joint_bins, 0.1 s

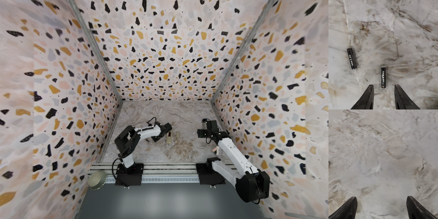R joints 8 55 39 -41 3 4, 250 -278 132, 56 4 -83, 6 -100 -1, 70. L joints -50 101 64 -54 -24 -92, 245 123 64, 30 29 -91, 67 -74 -1, 29. Camera -139 49 877, 66 -1 -75, -1 -100 0

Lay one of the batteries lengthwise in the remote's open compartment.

128 128 128 128 128 128 191 126 131 125 133 128 127 76
